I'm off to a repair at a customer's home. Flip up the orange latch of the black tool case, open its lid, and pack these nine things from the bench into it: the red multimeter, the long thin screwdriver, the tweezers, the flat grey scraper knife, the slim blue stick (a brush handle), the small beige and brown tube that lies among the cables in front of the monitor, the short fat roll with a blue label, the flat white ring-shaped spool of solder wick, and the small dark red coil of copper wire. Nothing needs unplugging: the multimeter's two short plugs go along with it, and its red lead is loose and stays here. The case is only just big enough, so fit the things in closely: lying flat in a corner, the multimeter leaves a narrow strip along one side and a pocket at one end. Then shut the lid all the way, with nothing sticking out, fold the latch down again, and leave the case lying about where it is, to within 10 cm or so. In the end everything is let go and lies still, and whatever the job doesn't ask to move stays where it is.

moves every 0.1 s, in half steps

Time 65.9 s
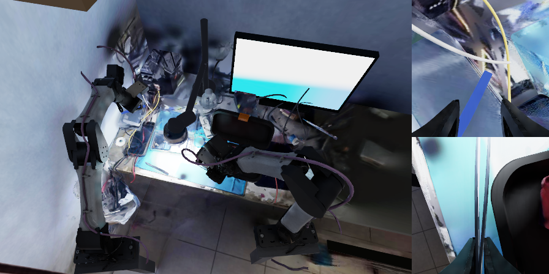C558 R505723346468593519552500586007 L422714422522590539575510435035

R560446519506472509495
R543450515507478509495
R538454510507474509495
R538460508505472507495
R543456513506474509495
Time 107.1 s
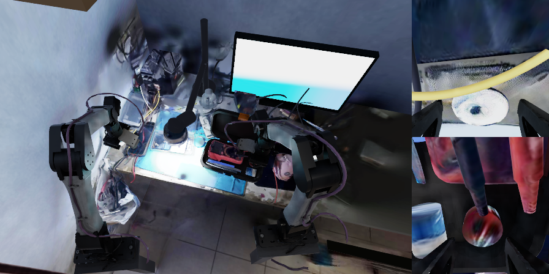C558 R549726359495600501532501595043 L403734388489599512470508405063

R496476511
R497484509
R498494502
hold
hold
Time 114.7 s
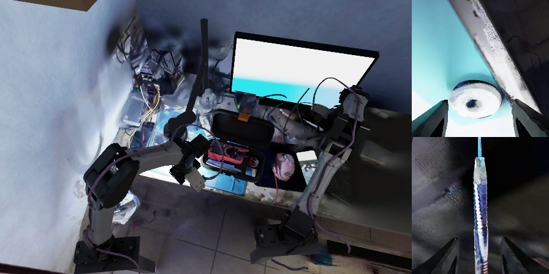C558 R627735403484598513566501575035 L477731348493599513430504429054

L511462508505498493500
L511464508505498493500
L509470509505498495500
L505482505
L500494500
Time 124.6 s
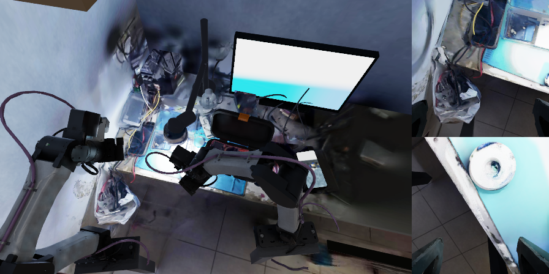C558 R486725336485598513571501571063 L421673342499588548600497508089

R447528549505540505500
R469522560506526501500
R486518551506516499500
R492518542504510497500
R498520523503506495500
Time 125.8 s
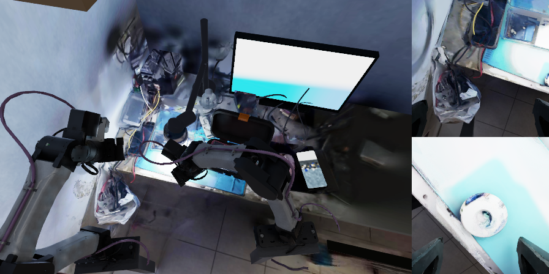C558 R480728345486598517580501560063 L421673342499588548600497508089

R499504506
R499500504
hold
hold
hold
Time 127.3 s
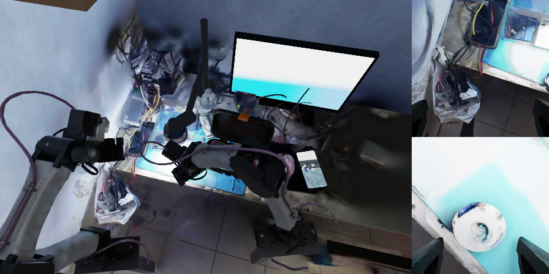C558 R480732347487598518580500560063 L421673342499588548600497508089

R489512510
R489514510
R487508510
R487500508
R489498506
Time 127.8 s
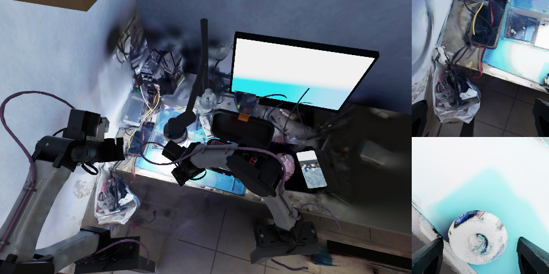C558 R479734348487598518581500559063 L421673342499588548600497508089

R490498504
R492498503
R492498503
R492498503
R494498503
hold
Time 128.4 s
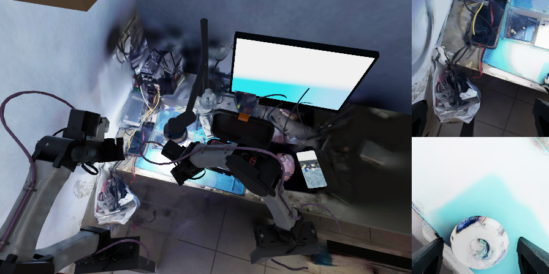C558 R478734349487597518581500559063 L421673342499588548600497508089

hold
hold
hold
R500500498500500500465
R500500498500500500465
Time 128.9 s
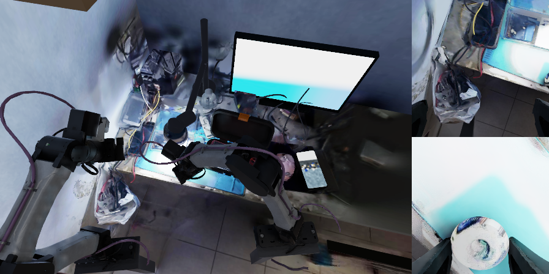C558 R478734349486597518580500560047 L421673342499588548600497508089

R500500498500500500481
R500500498500502500482
R500500498500500500482
hold
R509476480
R520454460
R553440441
R579428425
R609436444502492500490
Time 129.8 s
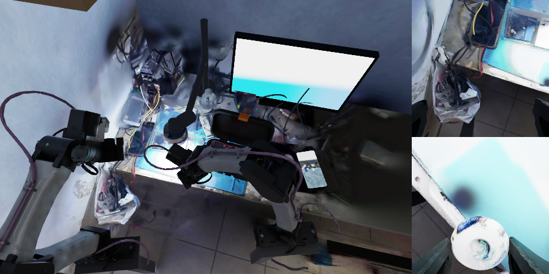C558 R486727341485597518579501561047 L421673342499588548600497508089

R627448470502486500490
R638464492502478498490
R645470505502472498490
R642472504502464498490
R637472498500458498490
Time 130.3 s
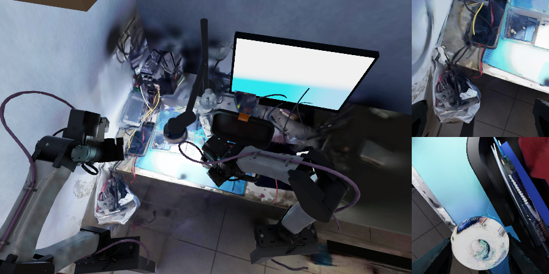C558 R514719342484597518574500567047 L421673342499588548600497508089

R637474498500454498490
R635478497497452496490
R631484508497446496490
R624488517495438497490
R605500536495434497490
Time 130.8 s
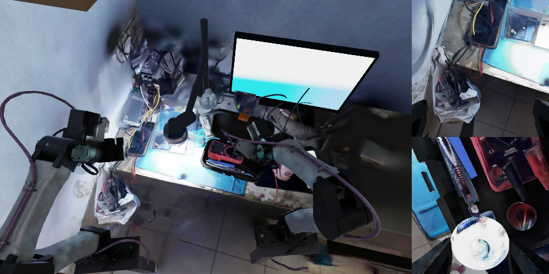C558 R542715349482597515560498580047 L421673342499588548600497508089

R585502553498430500490
R536516551498440502490
R502528538501452504490
R480528517501466506490
R478520516501478506490
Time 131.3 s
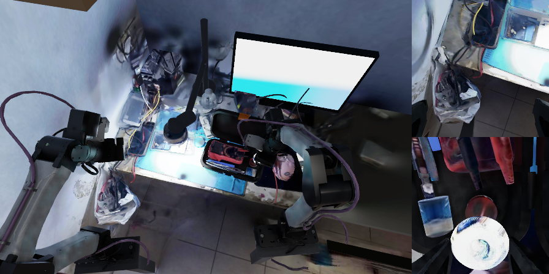C558 R551720359481598508538500593047 L421673342499588548600497508089

R483506511503486506490
R485498508503492506490
R486494500503494506490
R488494498501496506490
R487494496499496506490
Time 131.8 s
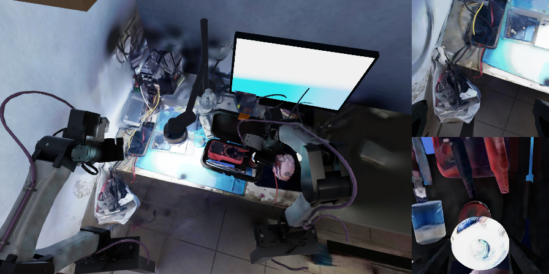C558 R550721361480598509535499594047 L421673342499588548600497508089

R489494494499496506490
R491496495
R493496495
R495496495
R499498496
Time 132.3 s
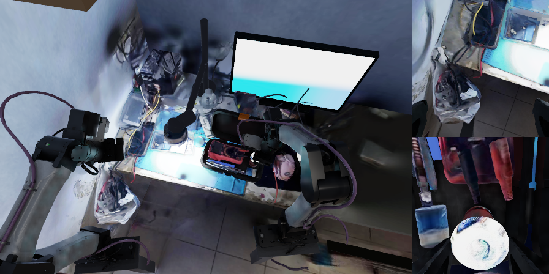C558 R549721360477597508533500594047 L421673342499588548600497508089

hold
hold
hold
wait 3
R500514502
R500530502
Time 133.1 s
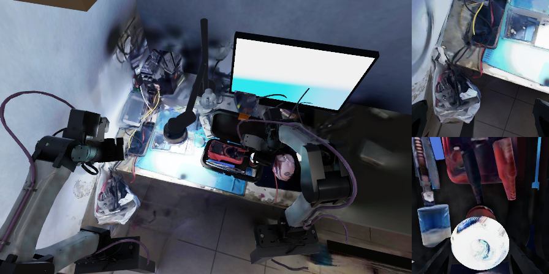C558 R549721360477597508533500594047 L421673342499588548600497508089

R500538502
R502544498
R501540494
R501532494
R501524494498500498514
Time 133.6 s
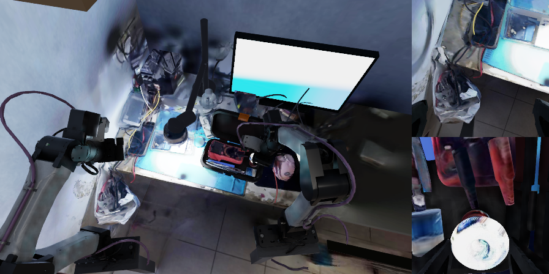C558 R549724361477597510533498594048 L421673342499588548600497508089

R503522493496500499507
R502524489496500499505
R502520489
R501514494
R502504500
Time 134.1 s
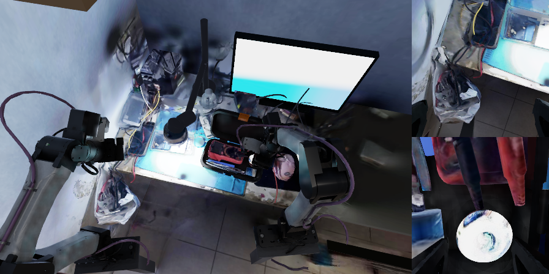C558 R549727360477597508533500594054 L421673342499588548600497508089

hold
R502492500
R504484497
R506466497
R506448497
R504450501
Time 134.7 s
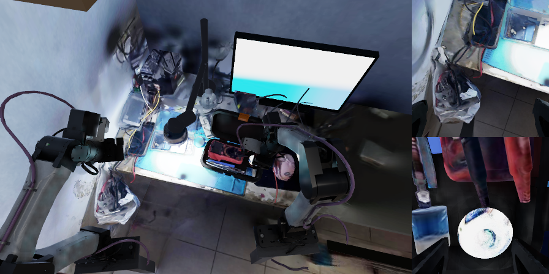C558 R549725359477597507532501595054 L421673342499588548600497508089

R505458505
R504472501
R504480501
R503480504
R503478506
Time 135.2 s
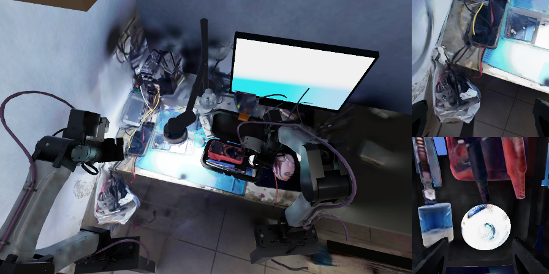C558 R549723359477597506532501595054 L421673342499588548600497508089

R503480508
R501484508
R501494504
hold
hold
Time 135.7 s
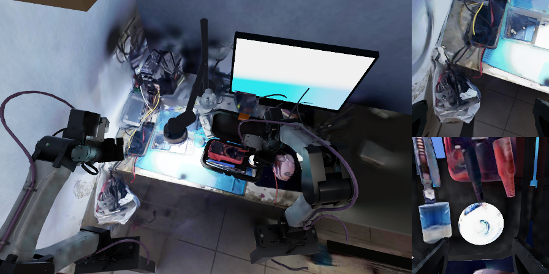C558 R549720360477597508533500595054 L421673342499588548600497508089

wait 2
R520468499500510500491
R538436500500520502491
R559426517505544507495
R568436532508564511500
R568460534505578517500
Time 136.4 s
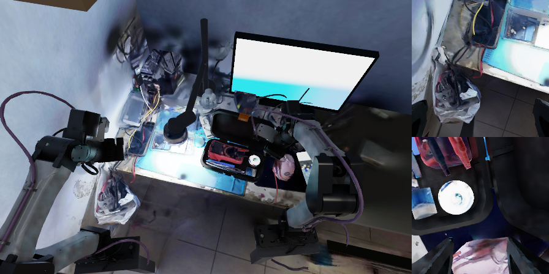C558 R560709363478596519553496585046 L421673342499588548600497508089

R565470538503584520500
R561468551508588523500
R561462563514590522500
R559464578518592522500
R561468588519592519500
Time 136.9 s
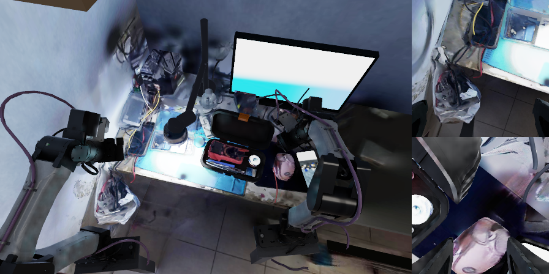C558 R574705371483593532590501544046 L421673342499588548600497508089

R557480602521594517500
R560496612521596515500
R556516625520598513500
R556522635522598511500
R551520640526600510500
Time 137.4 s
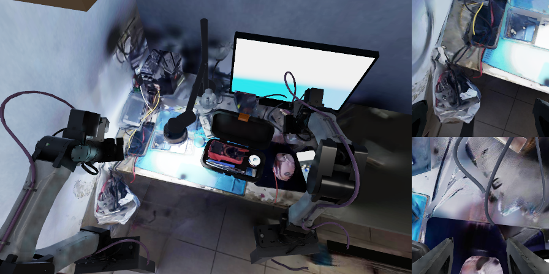C558 R583707388499590544599506490046 L421673342499588548600497508089

R544516637530600507500
R537510620532602507500
R535506604532604507500
R530502586532604507500
R526502573532606507500
